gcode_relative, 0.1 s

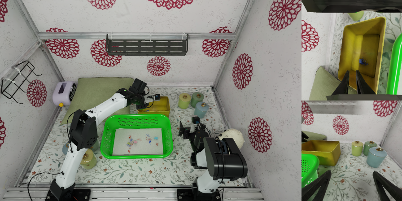R 352 -299 116, 98 8 -17, 8 -100 0, 93. L 492 -57 136, 52 -39 -76, -85 -14 -50, 18. Camera -143 -77 861, 67 0 -75, 0 -100 1

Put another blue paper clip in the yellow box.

T2 G91 G1 X0.4 Y-0.1 Z0.2 A-0.2 B-0.1 C0.0 S19.1
